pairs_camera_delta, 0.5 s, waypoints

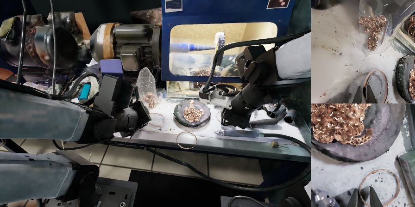R 218 53 511, -10 48 87, 50 -73 46, 15. L -34 50 529, 39 5 92, 78 -54 -30, 6. Camera 430, -9 -71 -70

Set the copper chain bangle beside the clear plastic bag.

R: position x=+1 y=+11 z=+1 rotation rx=-0.8 ry=+0.0 rz=+0.1 grip=-10 | L: position x=+0 y=+6 z=+1 rotation rx=-0.4 ry=+0.1 rz=+0.8 grip=+12
